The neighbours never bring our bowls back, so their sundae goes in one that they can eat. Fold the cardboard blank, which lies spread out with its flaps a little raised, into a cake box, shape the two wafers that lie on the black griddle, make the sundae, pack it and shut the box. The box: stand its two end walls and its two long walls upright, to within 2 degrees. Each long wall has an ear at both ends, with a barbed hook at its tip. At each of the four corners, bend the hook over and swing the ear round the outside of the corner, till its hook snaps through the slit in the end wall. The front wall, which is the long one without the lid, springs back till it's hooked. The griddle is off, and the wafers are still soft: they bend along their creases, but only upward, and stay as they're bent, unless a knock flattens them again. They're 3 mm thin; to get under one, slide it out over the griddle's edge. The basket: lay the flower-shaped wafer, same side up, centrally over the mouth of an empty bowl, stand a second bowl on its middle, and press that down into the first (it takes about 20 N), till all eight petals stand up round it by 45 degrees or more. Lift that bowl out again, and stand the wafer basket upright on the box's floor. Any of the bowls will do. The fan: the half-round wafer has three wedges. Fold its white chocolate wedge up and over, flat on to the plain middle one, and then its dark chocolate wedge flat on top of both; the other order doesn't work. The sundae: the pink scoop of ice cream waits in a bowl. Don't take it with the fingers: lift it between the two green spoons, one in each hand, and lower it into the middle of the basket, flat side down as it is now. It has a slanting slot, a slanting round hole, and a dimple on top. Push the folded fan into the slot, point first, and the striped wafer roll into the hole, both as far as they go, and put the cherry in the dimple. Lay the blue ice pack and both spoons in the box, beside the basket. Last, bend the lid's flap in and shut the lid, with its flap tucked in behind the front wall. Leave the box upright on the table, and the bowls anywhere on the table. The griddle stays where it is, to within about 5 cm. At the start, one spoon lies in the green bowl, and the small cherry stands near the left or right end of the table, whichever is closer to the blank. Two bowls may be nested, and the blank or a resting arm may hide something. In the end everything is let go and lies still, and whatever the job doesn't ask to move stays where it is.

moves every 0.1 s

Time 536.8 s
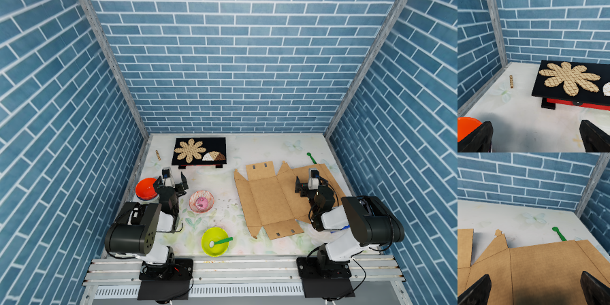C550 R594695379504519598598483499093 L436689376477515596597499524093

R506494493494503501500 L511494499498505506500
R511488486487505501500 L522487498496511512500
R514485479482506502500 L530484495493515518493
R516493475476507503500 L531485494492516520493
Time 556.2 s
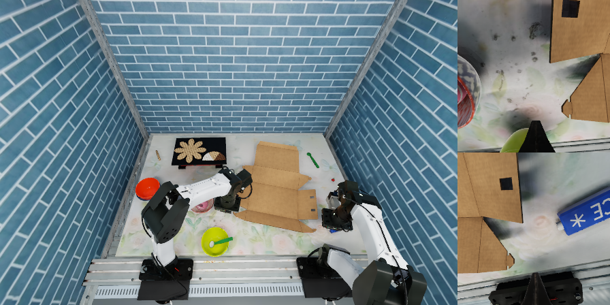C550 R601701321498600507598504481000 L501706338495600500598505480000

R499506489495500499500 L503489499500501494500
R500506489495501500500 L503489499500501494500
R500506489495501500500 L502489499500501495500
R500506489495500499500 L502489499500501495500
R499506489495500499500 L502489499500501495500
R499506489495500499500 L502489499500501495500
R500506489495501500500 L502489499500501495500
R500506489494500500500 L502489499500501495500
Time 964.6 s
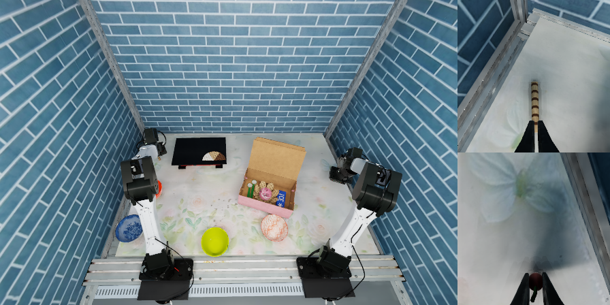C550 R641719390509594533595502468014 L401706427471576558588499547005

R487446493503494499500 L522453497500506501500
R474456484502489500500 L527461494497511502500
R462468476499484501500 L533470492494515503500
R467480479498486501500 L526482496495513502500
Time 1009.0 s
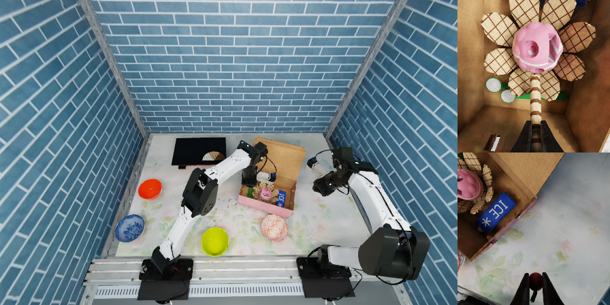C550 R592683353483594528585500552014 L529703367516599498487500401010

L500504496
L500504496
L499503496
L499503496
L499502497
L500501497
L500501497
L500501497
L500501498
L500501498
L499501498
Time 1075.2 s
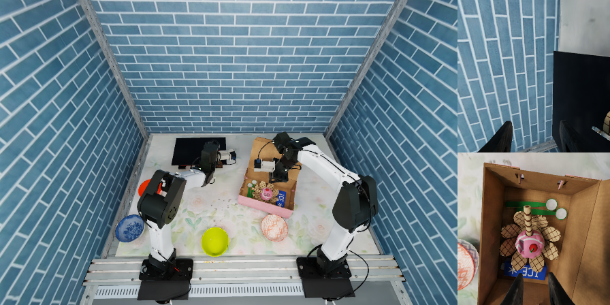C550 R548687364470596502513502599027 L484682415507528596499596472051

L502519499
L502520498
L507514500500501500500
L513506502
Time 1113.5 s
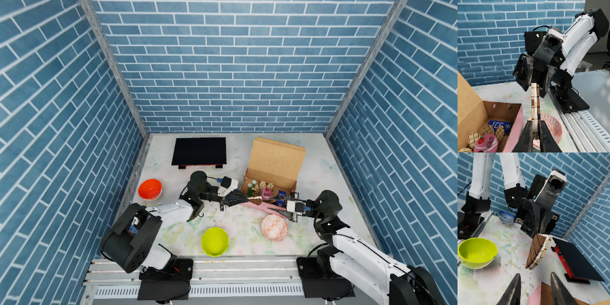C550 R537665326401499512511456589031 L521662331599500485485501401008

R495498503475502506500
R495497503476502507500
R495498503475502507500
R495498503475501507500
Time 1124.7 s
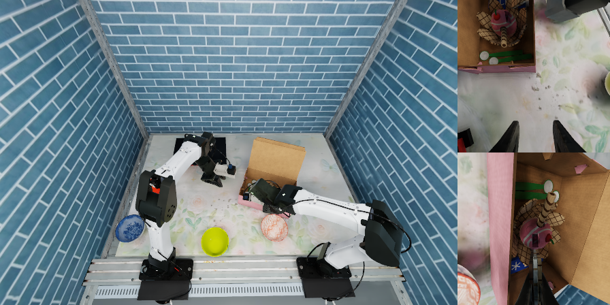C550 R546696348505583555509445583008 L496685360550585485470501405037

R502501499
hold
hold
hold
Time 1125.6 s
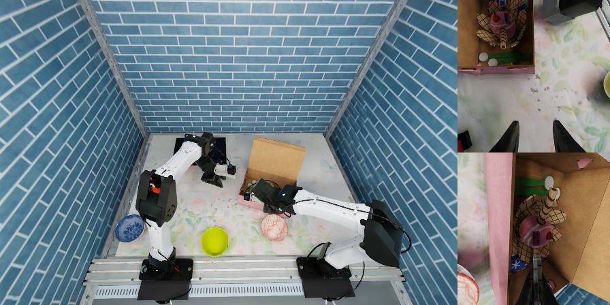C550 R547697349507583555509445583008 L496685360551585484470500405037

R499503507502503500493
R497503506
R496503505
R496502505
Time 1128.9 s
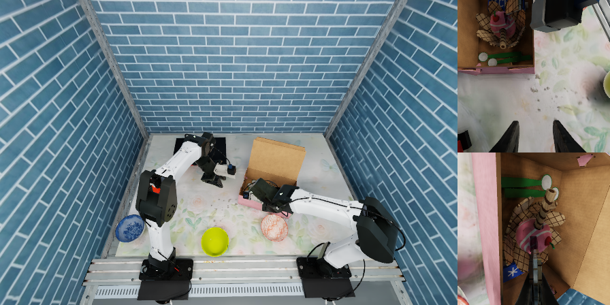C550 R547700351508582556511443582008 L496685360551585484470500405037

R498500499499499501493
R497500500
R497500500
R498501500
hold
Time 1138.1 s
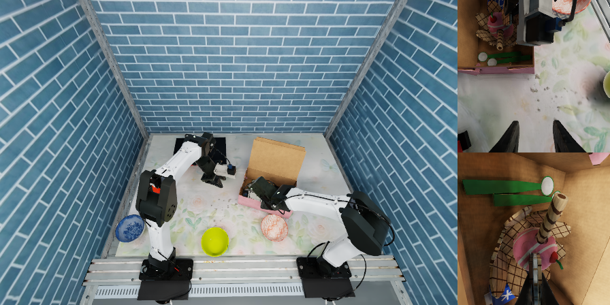C550 R547707357507582557512442581008 L496685359550585484470499405037

R495502491496498500493 L500498499
R496502491497499500493 L501497501
R496501491497498500493 L502497501
R496501492497498500493 L502497501
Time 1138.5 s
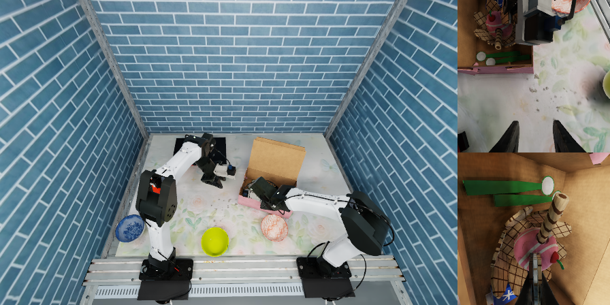C550 R547707357507582557512443581008 L496686359550585483470499405037

R496501492497498499493 L501497501
R498500495498499499493 L501497501
R499500497499499499493 L501497500
R499500497499499499514 L501497500
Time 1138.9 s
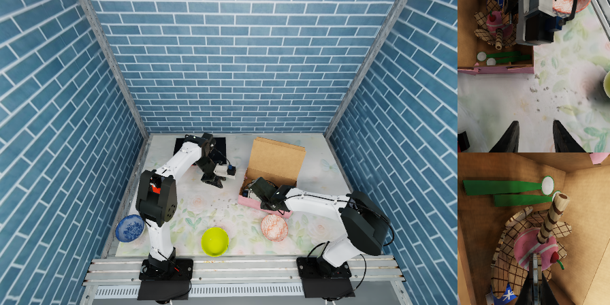C550 R547707357507582557512442581009 L496686359550585484470500405037

R499500497499499499505 L501497500
R499500497 L500497500
R500498497 L501497500
R499496498 L500497500
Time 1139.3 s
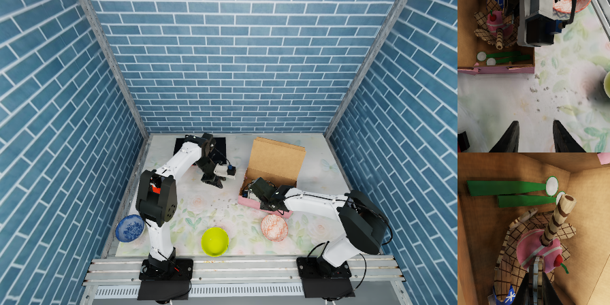C550 R546708357507583556512444582013 L496686359551585484470500405037

R499496498 L501496500
R499496498 L501496500
R498496496499499500505 L501496500
R497496494497498500505 L500496500
R497496494498498500500 L500496500
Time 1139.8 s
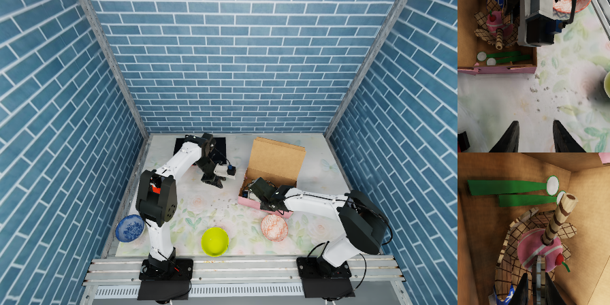C550 R547708357507583556512444582017 L496686359551585484470500405037

R497496495 L501496500
R496485492500498501500 L501496500
R495475488501498502500 L501496500
R495469485 L501496500
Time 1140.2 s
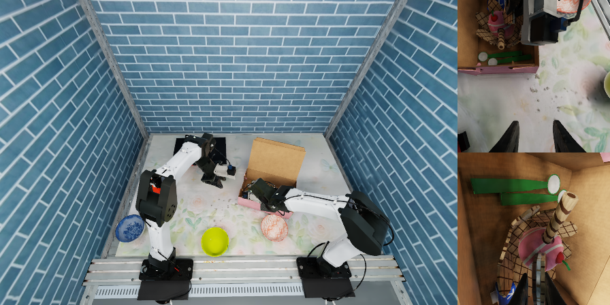C550 R547708355507583555512445582017 L496686359551585484470500405037

R494465485501499502500 L501496500
R495461488502500503500 L501496500
R496459489502500503500 L500496500
R498452489503501502500 L501496500
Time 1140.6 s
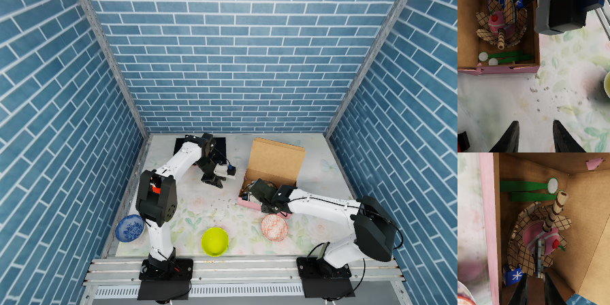C550 R545700350506584553510446584017 L496686359551585484470500405037

R499447489503501502500 L501496500
R506445499499501504506 L501496500
R516446508495501505506 L500496500
R522448514491500506500 L500496500
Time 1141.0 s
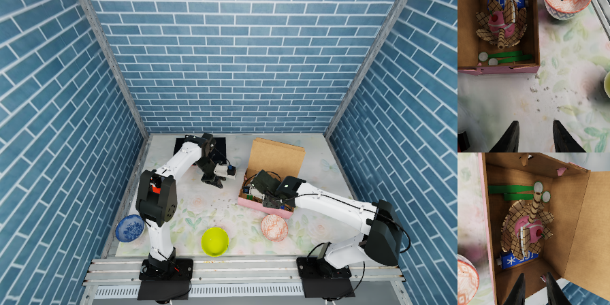C550 R546687351504586551514449585023 L496686359551585484470500405037

R519459510492499505500 L501497500
R516463509490496507508 L501497500
R516465509487494508508 L501497500
R517462514487494510505 L500497500
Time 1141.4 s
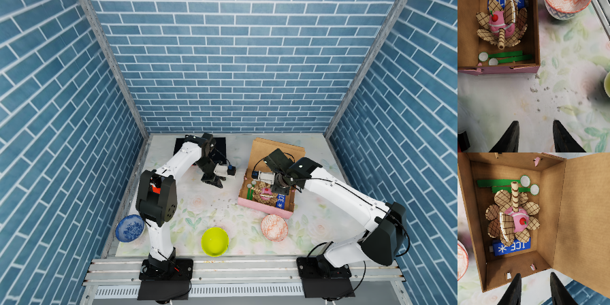C550 R552676357499591542521460589031 L496686360551585484470500405037

R516462516488493512508 L501496500
R515465512489491514508 L501496500
R514466511489490515500 L501497500
R515464512492490517508 L507498497
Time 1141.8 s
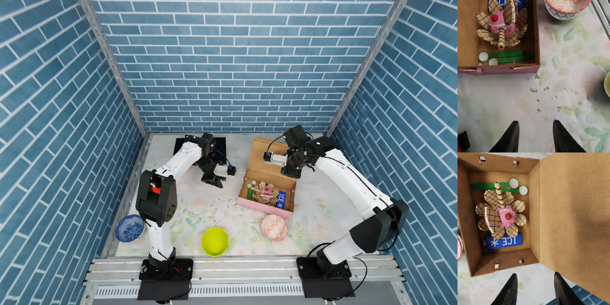C550 R560666366486594532525472593040 L496686360551585484470500405037

R514464514495490519508 L513500493501499500500
R511469510496490519500 L516502492
R511469512499489520508 L520502491
R511469514501489522507 L521501495
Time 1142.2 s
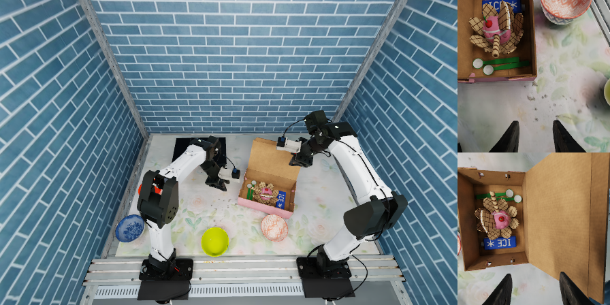C550 R567658373469591528527481594051 L501688357550585482469499405037

R508472512503490520500 L517500497
R505476511506491518500 L519503497502498500500
R501478510508491516500 L521507496501498501500
R502477511509492516500 L525509495
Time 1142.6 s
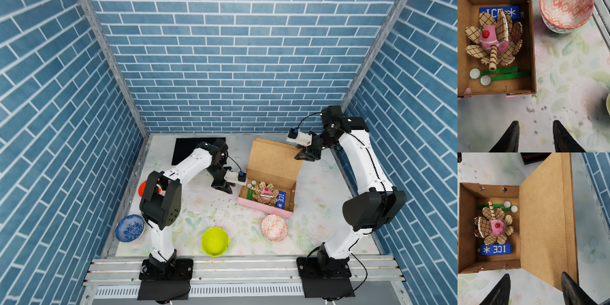C550 R571655378455585527527484595053 L507690354550585482469498405037

R505476515510494515500 L526511495
R502478511509495511500 L518510499500497501500
R500484509509494510500 L515511501500497501500
R500487507509495510500 L514511502500497502500
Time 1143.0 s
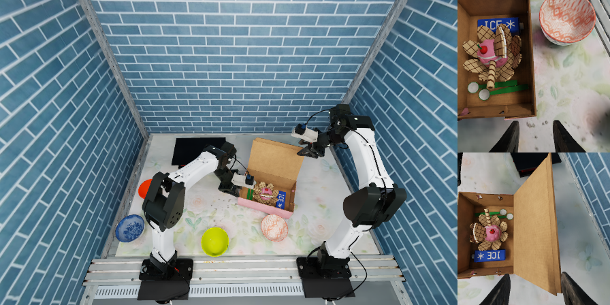C550 R574653382445578531528482594053 L514690352551584482469499405037

R502491508508496510500 L514513500500498502500
R502493505506497507500 L510513500499498502500
R500490505507496506500 L509511501
R499489505507496505500 L508510503
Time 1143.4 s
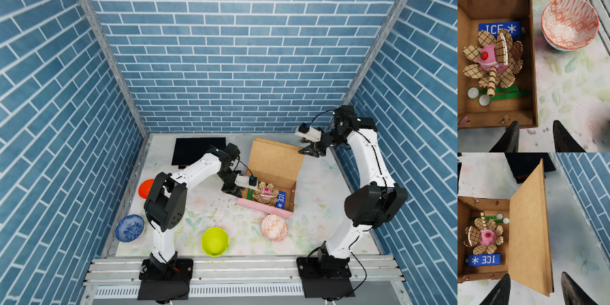C550 R576653384441573533528480594053 L518691351551584483469499405037

R501490506507497505500 L509509503500499502500
R502491507507498505500 L511508503
R502491507507498504500 L512506504502500501500
R502490507507498504500 L511504506
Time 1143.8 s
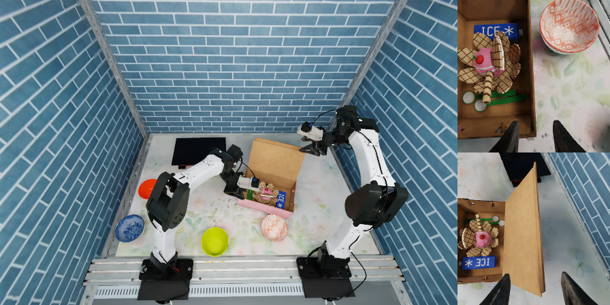C550 R577652387439571536529478593053 L520693349551584481469498405037

R501490505506498503500 L509503507503499500500
R499491502504498503500 L506503508
R498492500503498503500 L505503508
R498492500503497502500 L504504507
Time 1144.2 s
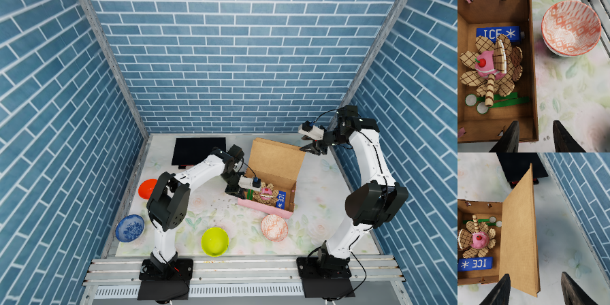C550 R578652388438569537529477593053 L521692350551584482469499405037

R498491499503498502500 L503504507
R498491499503498502500 L503504506
R498490499504498502500 L503504506
R498490499504498502500 L503504506
R498490499504498502500 L503504506
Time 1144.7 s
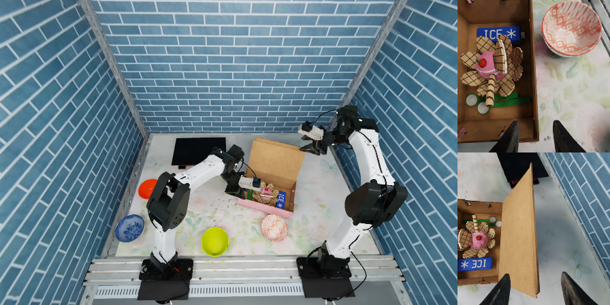C550 R578652388438569537529477593053 L521692350552584482469499405037

R498490498504498502500 L503504506
R498490498503498502500 L503503505
R498490498503498502500 L502502504
R498490498503498502500 L501500503
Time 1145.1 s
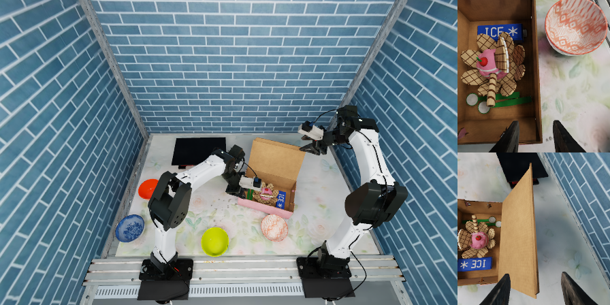C550 R578652388438569537529477593053 L521694351551585483469500405037

R498490498503498502500 L501499502
R498490498503498502500 L501499502
R498491498503498502500 L501499502
R499492498503499501500 L501499502
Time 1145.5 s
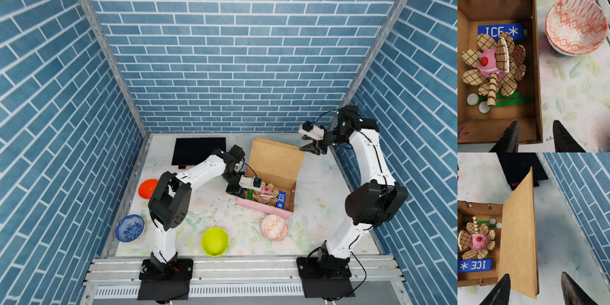C550 R577652388436568537528476593053 L521694351551585484469500405037

R499493498 L501499502
R499493498
R500493498
R500494498
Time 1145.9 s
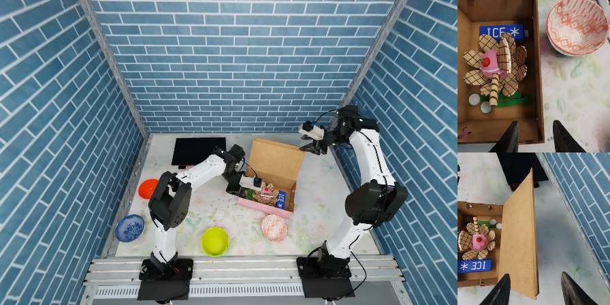C550 R577652388436568537528476593053 L522693351551585484469500405037

R499494498
R499494498
R499494498
R499494498
R499494498 L504505497502499499496
R499494498 L507509494503499498500
R500494498 L509516491504499499495
R500494498 L509517490504498499500
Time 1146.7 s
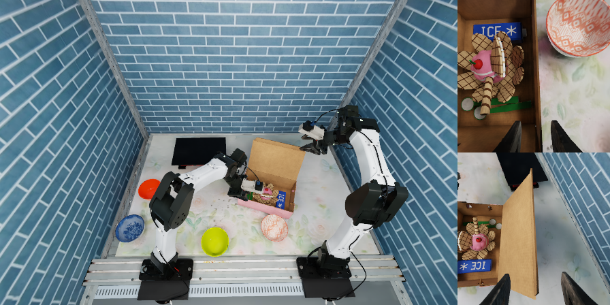C550 R577651388436567537528476593053 L524698349550585485470501405032

R500495499 L509514495503498498500
R500495499 L508513498502498498500
R500495499 L508510501502499498500
R500495499 L507513499
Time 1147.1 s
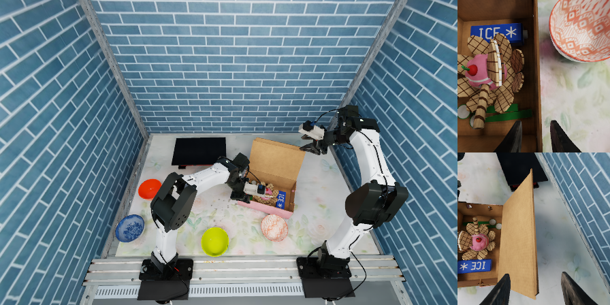C550 R577651388436567537528476593053 L527702349552584487471504404031

R500495499 L506516496
R500495499 L505519495
R500495499 L502515495
R500496499 L500510497
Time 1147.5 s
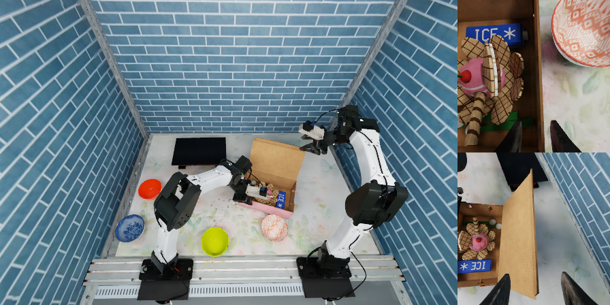C550 R577651388436567537528476593053 L529705348552584487471504405031

R500495499 L498506497
R500496499 L497505497
R500496499 L497506496499500501485
R500496499 L497506496499500501485
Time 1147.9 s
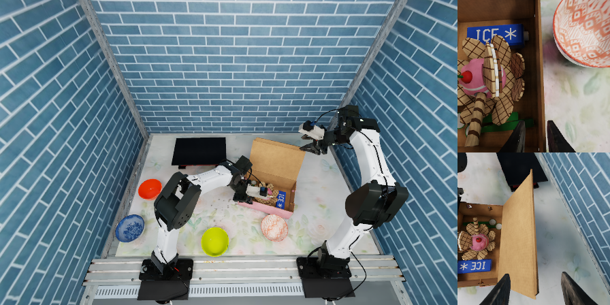C550 R577651388436567537528476593053 L529705349553584488471504404024

R500496499 L497506496499500501492
R500496499 L496506496
R500496499 L496506496
R500497499 L497504496
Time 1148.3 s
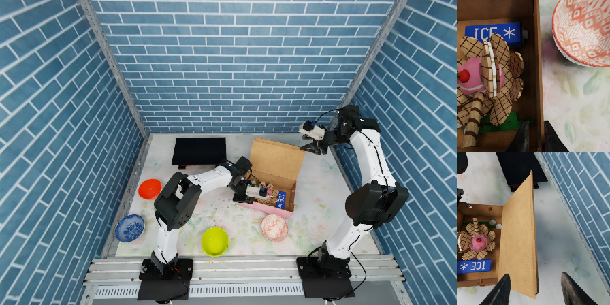C550 R577651388436567538528475593053 L529706348552584488471504404017

R500498500 L498503497500500501492
L498503497500500501492
L498503497
L498503498
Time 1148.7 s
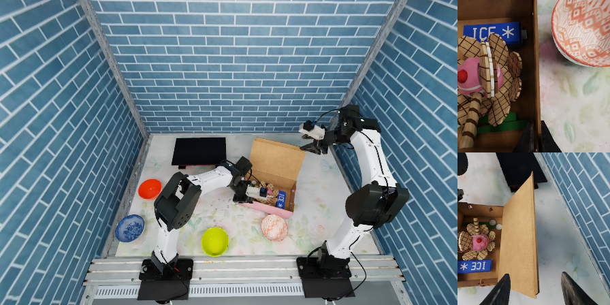C550 R577650388436567538528475593053 L529706348552585488471504404008

L498502498
L498502498
L499500499500500500493
L499500499500500500493
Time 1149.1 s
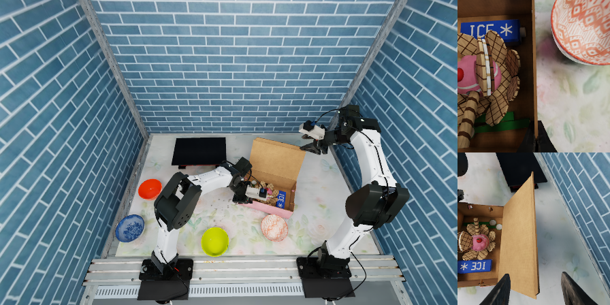C550 R577650388436567538528475593053 L529707348552585488471504404002

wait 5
L500496501498500499499
L501493503
L501493504497500499499
L502493504496500499499
L502494504495500500499
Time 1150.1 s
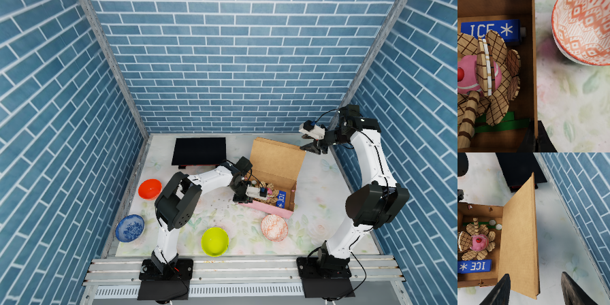C550 R577650388436567538528474592053 L529706348551585487471502404002

L502495504495500499499
L501495504495500499499
L501495504495500499499
L501495504495501499499
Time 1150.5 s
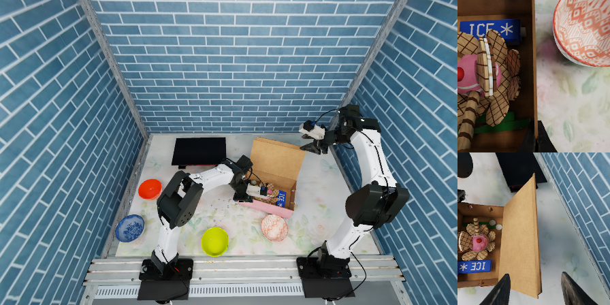C550 R577650388436567538528474592053 L529706349550585484471499404002

L501496503496500499499
L501498500497501500499
L501501498
L500502497
L500502497
L500502497
L500502497
L500502498
L500502497
L500502497
L500501497
L500501497
L500502497
L500502497
L500501497
L500501497
L500501497
L500501497
L500501497
L500501497
L500501497
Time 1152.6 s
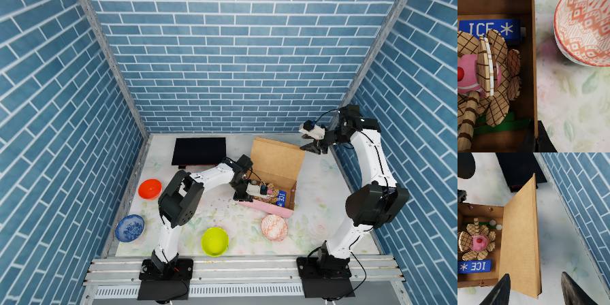C550 R577650388436567538528474592053 L529706349550585483471498404002

L501501498
L501500498
L501500498
L501500498
L501500498
L501500498
L501500498
L501500498
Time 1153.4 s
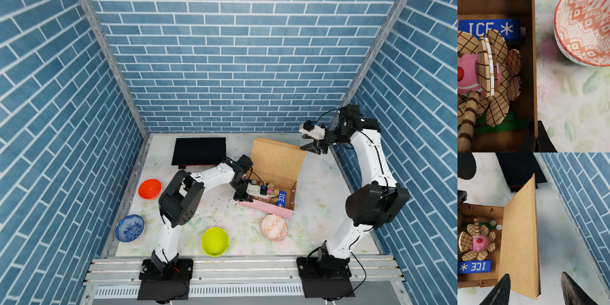C550 R577650388436567538528474592053 L529706349550585483470498405002

L500500498
L500500498
R501508502 L500499498
R502515505 L500499497
R502521506 L500499497
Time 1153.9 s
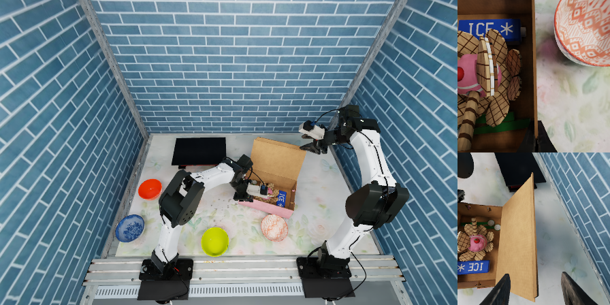C550 R578651389436567539528473592053 L529706349550585483470498405002

R502524505 L500499498
R502522505 L500499498
R502521505 L500499497
R502521505 L500499497
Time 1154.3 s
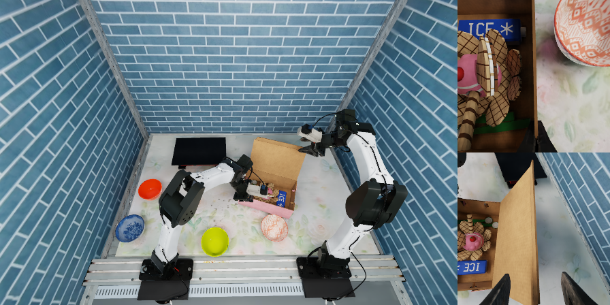C550 R578657390436567538528474592053 L529706349550585483470498405002

R502522504 L500499498
R501517503 L500499498
R501512501 L500499498
R500508500 L500499497
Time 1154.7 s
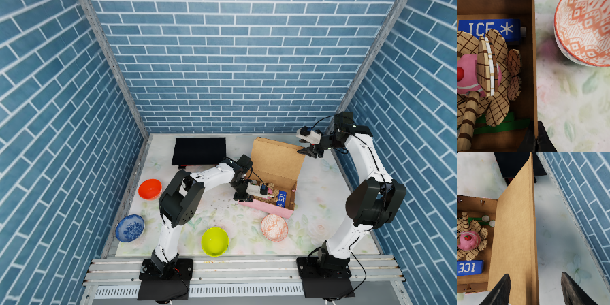C550 R578660391436567539528473592053 L529706349550585483470498405002

R500508499 L500499498
R500508498497500500482 L500499498
R500508497497500500482 L500499497
R500508497497500500490 L500499498
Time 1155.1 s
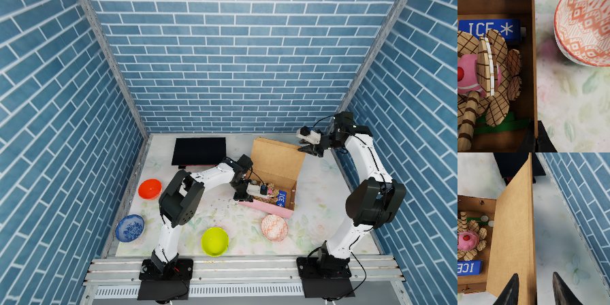C550 R578660392437566540528472592036 L529706349550585483470498405002

R500508497497500500500 L500499498
R500508497497500500500 L500499498
R500508497497500501500 L500499498
R500508497497500501481 L500499498
R500507497497500501481 L500499497
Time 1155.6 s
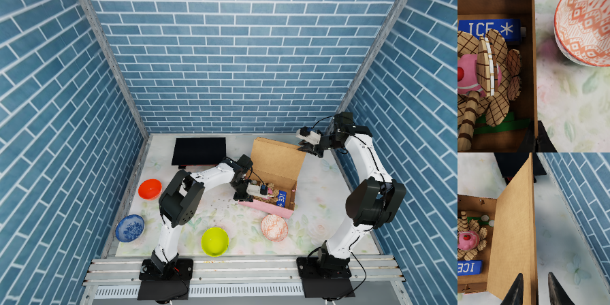C550 R578661392436567539528473592022 L529706349550585483470498405002

R500506498498500500489 L500499498
R500505498 L500499498
R500505497 L500499498
R500505497 L500499498
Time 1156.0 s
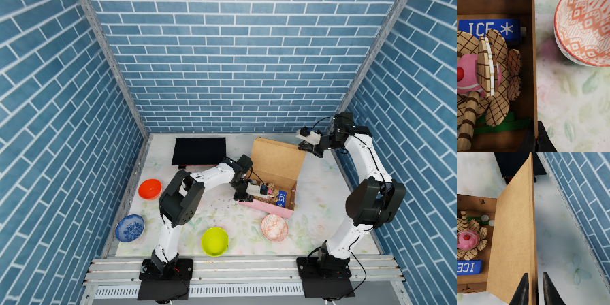C550 R578661392436567539528473592016 L529706349550585483470498405002

R500505497498500501484 L500499498
R500505498498500501484 L500499498
R500504498 L500499498
R499504498 L500499498
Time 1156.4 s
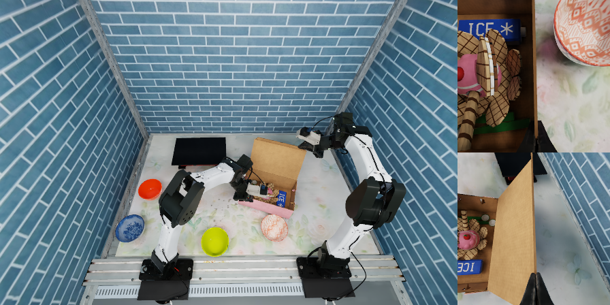C550 R579661391436567539528473592002 L529706349550585483470498405002

R499504498 L500499498
R499504498 L500499498
R499504498 L500499498
R499504498 L500499498
R498502495506500498499 L500499498
R497500492514500495499 L500499498
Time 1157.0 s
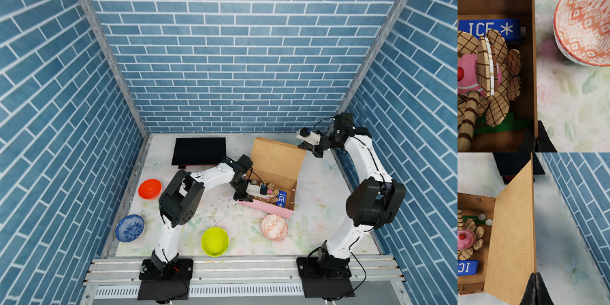C550 R579661392437565542527468591002 L529706349550585482470498405002

R495496488520500493499 L500499498
R495494486522501492499
R494493489524501491499
R493491491525500490499
